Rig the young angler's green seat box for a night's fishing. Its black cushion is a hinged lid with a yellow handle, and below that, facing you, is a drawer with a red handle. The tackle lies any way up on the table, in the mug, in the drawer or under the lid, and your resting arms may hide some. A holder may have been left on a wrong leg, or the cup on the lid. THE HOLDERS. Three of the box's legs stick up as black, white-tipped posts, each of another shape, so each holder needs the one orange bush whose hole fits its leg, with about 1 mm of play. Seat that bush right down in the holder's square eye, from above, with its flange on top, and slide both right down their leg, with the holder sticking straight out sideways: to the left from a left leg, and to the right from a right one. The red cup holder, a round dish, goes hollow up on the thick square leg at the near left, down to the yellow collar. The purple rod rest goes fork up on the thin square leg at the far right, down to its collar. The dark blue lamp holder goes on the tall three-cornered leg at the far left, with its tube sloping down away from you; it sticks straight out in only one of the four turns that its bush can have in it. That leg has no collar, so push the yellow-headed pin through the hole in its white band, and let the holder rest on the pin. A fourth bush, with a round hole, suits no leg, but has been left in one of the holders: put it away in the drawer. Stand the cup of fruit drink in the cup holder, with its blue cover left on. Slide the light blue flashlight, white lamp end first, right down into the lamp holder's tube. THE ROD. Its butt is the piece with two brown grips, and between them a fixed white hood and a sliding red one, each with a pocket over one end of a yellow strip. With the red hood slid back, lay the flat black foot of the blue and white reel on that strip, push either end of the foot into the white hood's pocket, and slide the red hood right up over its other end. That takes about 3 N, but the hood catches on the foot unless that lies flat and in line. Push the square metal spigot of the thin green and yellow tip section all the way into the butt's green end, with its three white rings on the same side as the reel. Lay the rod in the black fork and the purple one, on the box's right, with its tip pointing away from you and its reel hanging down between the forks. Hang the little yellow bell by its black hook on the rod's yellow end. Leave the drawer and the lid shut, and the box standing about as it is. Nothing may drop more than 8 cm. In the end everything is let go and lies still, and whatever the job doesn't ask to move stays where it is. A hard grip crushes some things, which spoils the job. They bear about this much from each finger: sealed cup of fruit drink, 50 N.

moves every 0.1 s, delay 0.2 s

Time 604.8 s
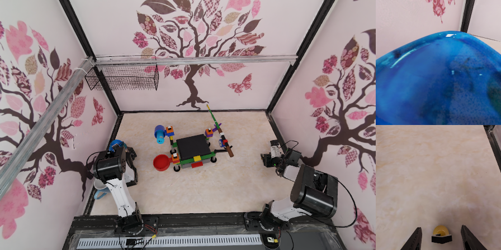C550 R616711369491562578599499512053 L398713373440527576578500562093

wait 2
R500498500501500500495 L500500500500500500495
R500496501501500500495 L500500500500500500495
R500496501501500500491 L500500500500500500491
R500498501500500500491 L500500500500500500491
R499500500500499500491 L500500500500500500491
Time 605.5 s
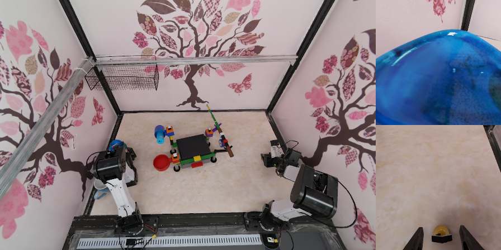C550 R616710368491561578599499512047 L398713373440527576578500562087

R499500500500499500491 L500500500500500500491
R499501500500499500491 L500500500500500500491
R499501500500499500491 L500500500500500500491
R499501500500499500491 L500500500500500500495
